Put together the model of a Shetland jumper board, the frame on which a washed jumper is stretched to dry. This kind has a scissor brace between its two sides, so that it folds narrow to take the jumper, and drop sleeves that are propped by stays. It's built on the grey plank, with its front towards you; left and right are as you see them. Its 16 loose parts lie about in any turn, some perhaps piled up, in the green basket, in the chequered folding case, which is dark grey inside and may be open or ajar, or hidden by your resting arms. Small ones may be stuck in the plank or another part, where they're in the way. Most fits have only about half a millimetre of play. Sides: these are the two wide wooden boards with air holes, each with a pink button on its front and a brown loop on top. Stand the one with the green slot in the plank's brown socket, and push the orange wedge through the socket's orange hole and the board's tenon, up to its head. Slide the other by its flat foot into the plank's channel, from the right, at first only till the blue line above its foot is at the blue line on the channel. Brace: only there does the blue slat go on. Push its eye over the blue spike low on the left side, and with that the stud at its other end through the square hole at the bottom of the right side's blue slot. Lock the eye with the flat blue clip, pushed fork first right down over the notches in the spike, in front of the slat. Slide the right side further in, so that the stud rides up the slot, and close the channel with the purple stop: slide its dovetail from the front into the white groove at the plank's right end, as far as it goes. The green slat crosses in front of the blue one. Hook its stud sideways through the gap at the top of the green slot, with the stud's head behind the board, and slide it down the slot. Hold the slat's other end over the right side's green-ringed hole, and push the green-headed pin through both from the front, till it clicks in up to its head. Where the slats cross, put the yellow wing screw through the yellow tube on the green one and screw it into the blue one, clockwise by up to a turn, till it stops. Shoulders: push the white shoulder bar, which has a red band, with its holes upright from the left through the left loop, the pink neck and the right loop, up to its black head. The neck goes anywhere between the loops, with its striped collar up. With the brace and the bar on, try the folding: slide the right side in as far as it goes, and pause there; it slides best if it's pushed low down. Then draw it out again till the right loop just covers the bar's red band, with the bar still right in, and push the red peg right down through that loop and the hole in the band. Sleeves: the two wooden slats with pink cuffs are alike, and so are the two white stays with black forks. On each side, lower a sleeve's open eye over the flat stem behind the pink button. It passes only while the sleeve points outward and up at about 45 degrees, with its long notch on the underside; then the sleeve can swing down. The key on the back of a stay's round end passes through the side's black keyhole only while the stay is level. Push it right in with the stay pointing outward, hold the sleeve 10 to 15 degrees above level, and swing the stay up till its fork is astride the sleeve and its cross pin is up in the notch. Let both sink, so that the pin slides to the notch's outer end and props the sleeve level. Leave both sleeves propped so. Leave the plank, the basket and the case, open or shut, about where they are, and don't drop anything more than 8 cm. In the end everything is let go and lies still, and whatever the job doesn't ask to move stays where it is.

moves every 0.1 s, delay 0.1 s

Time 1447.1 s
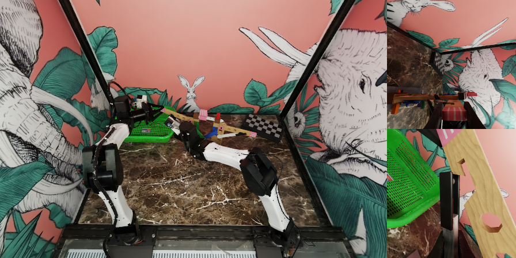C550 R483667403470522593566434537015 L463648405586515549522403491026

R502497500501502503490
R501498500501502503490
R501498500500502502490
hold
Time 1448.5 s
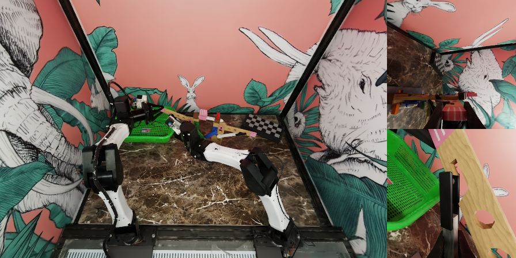C550 R484667403470521593569437536015 L463649405586515549522403492026

R502496499502500508490
R503496499502500509490
R502495499502500509490
R502496499502499509490
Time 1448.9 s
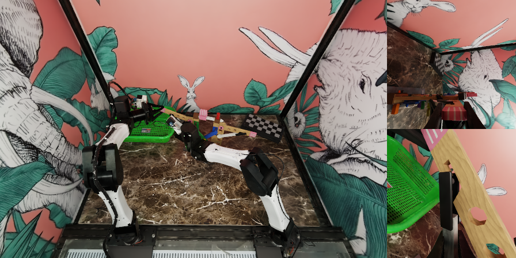C550 R484666403470518594572440534015 L463649405586515549522403492026

R502496499502499509490
R501497499502498508490
R500498499501498505490
R500499499501498504490
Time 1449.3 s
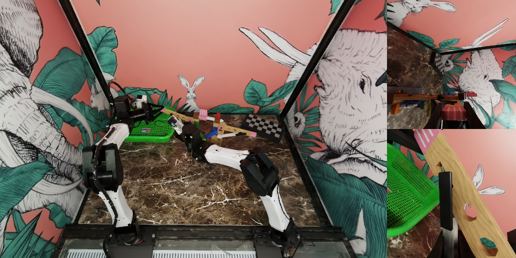C550 R485665402470515594575443533015 L463649405586515549522403492026

R500499499500498503490
R500499499500498503490
R499499500500498503490
R499499500500498503490
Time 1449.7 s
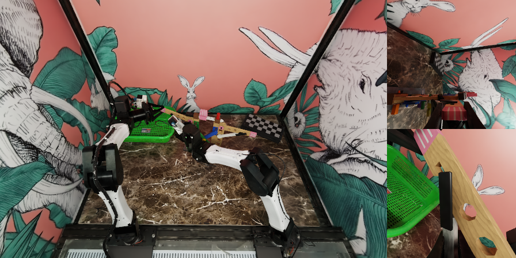C550 R485665402470514594576444533015 L463648405586515549522403491026

hold
hold
hold
hold
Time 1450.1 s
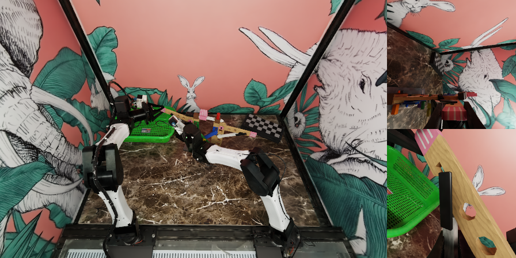C550 R485665402468514594576444534015 L463648405586515549522403491026

hold
L500501500500500500517
L500501500500500500517
L500501500500500500515
hold
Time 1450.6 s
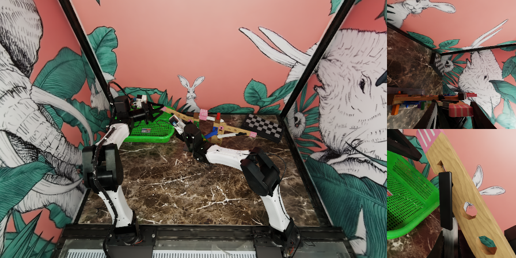C550 R485665403468513594577446534015 L463648405585515550522403492042

L501501499
L501501499
L498500497
L494500495
L488499492
L484498488
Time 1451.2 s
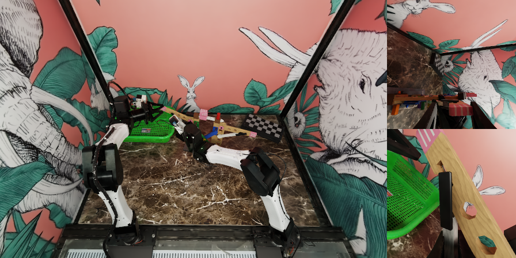C550 R485665403468513594577446534015 L462648405585515550522403491042

L482499486
L484499485
L492499485
R498502500500500495490 L499497483500504500500
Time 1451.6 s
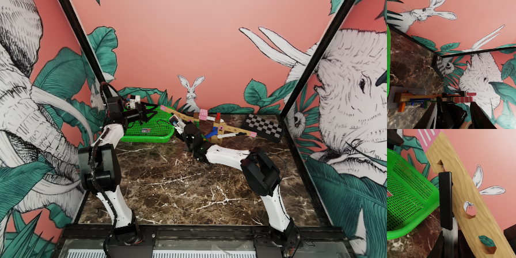C550 R485665403468513594577446534015 L455648405584515553522403492042

R497504499499500492490 L502495482500505500500
R497504500499500492490 L502495484501504500500
R497505500499500490490 L502495486501504500500
R496506500499500488490 L505495487501504500500
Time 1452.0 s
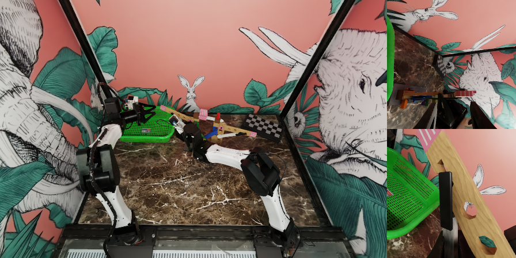C550 R485665403468515594577446534015 L453649403584515552522403493042

R495507500498500486490 L506496488500504500500
R495508500499500485490 L506495488501504500500
R495509500499500484490 L506494488501504500500
R495509501500500483490 L505494490501503500500
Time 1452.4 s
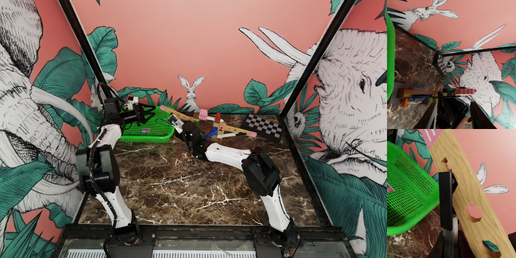C550 R485666403469519593575444537015 L453648402584516551522403493042

R494510501500500482490 L504497493
R494511501501500481490 L503501497
R495509500502500483490 L502504499
R496508500503500486490 L501503501
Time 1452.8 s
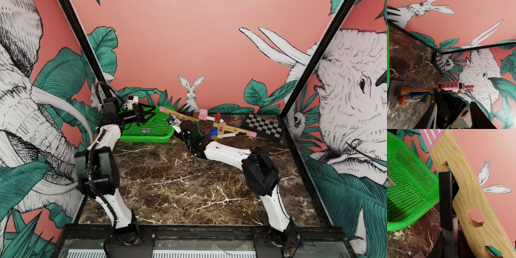C550 R484666403471524592571441538015 L454647400585515550522403491042

R496507500503499487490 L501502501
R497507501503499488490
R496507501503499488490
R497506501503499490490
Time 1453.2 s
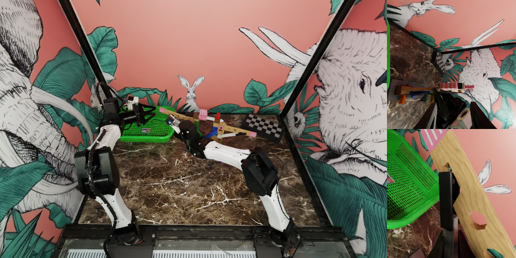C550 R484667403472525593568437538015 L454647400586515550522403492042

R498505501502499491490
R498504500502498494490
R499503501501498496490
R500502501
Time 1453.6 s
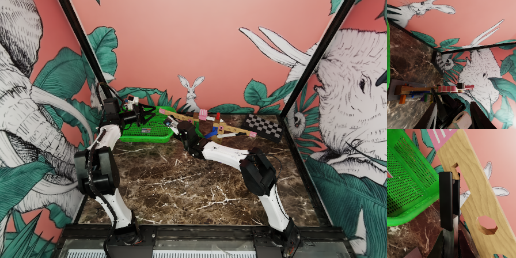C550 R483668403473525593564433537015 L454647400586515550522403492042

R500502501
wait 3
R501500501500500502490
R503499501501500505490
R503498501501500507490
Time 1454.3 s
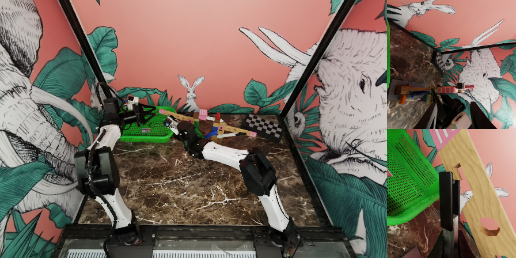C550 R483668403473525593563432537015 L454647400586515550522403492042

R503497501502500508490
R504496500501500510490
R504495499501500511490
R505494499500500512490
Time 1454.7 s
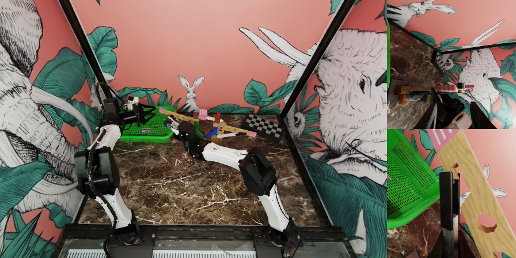C550 R483668403473522594565433535015 L454647400586515550522403492042

R505494498500499513490
R505494499499499511490
R505495499498499510490
R504496499497500508490
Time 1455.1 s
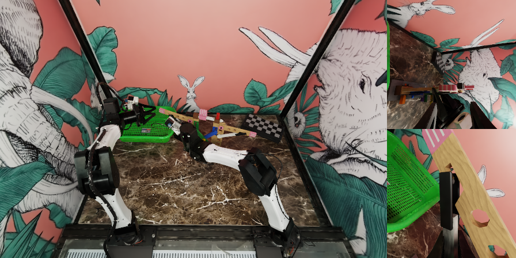C550 R484667403471518594568435533015 L454647400585515550522403491042

R504496499497500508490
R504497499497500507490
R504497499497500506490
R503498499498500504490
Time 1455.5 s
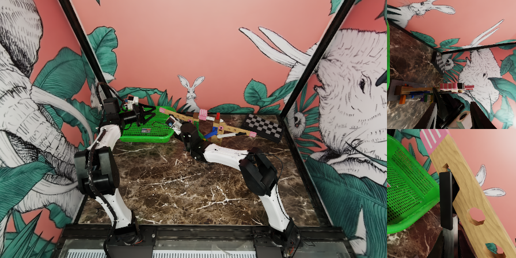C550 R484666403470518594571438534015 L454647400585515550522403491042

R502499498
R502499498
R501500499
R501500499
